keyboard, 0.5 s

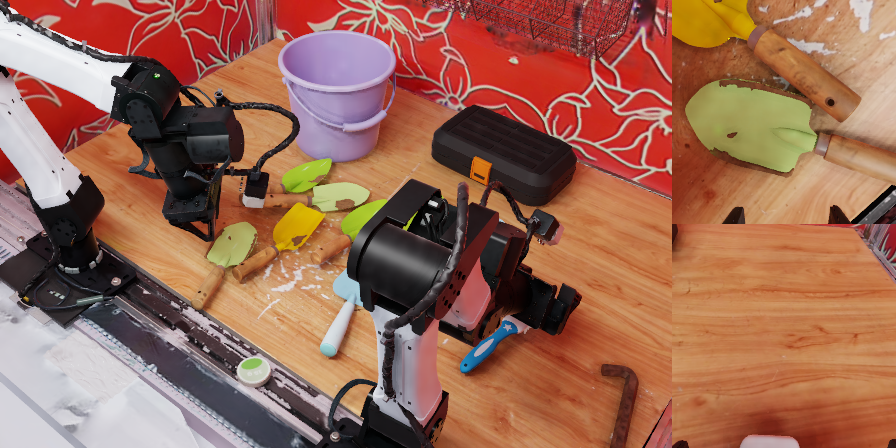R 305 788 771, 70 44 57, 67 -13 -73, 92. L -187 762 874, 21 97 15, -5 17 -98, 41. Camera 856, 0 66 75, 100 -1 0

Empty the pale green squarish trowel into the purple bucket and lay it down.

L> r3 s27 e5 j5 x1
